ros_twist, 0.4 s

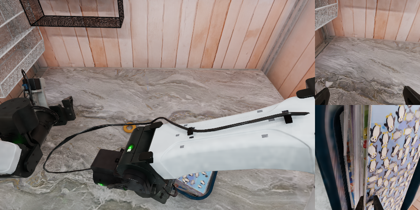R 171 -25 69, 46 -28 -84, 75 -39 54, 11. L 384 320 126, 98 8 -19, 9 -99 6, 91. Camera -48 25 534, 71 -5 -70, -3 -100 4

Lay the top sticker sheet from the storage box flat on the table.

right_twist: {linear: {x: -0.005, y: 0.003, z: 0.018}, angular: {x: -0.11, y: -0.18, z: 0.01}}
right_gripper: {position: 0.000}
left_twist: {linear: {x: 0.000, y: 0.000, z: 0.000}, angular: {x: 0.00, y: 0.00, z: 0.00}}
left_gripper: {position: 0.091}
